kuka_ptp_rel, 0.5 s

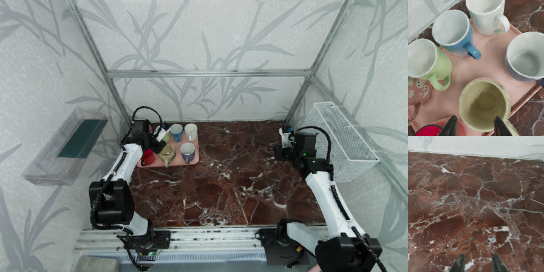R joints -3 62 59 -35 -7 -6, 332 -304 243, 77 7 -64, 10 -100 0, 23. L joints 2 89 73 -34 15 37, 418 267 185, 60 -27 -75, -60 -77 -20, 33. Camera -128 51 889, 64 -1 -77, -2 -100 0

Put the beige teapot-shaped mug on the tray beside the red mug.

R: GRIP(23.7)
L: PTP_REL {A1 -3.96, A2 -7.08, A3 -2.81, A4 0.98, A5 -11.46, A6 -22.87}
L: GRIP(33.6)
